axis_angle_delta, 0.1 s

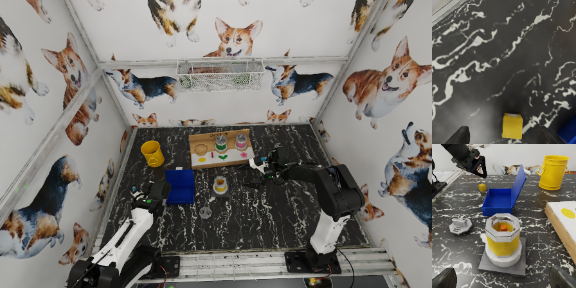R 325 -65 115, -5 98 -21, 100 5 1, 80. L 209 348 69, 37 46 -81, 75 -66 -3, 61. Camera -119 58 878, 64 -1 -77, -3 -100 -1

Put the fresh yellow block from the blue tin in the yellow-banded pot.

right position: 0.0 0.0 0.0; rotation: -0.53 0.48 -0.70 0.1; gripper: 8.0
left position: -0.7 -1.9 -0.7; rotation: -0.75 0.65 -0.12 26.8; gripper: 6.2
